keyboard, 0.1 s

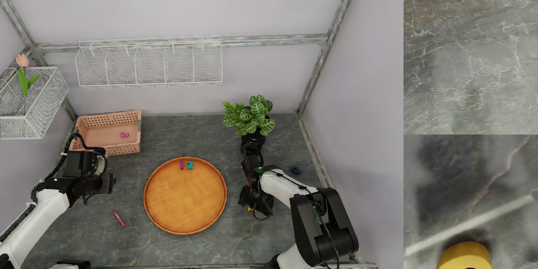R 177 852 360, 3 100 3, 90 -1 -43, 69. L -352 745 419, 5 83 56, 100 0 -8, 52. Camera 876, -1 76 64, 100 2 0

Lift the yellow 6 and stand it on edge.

-
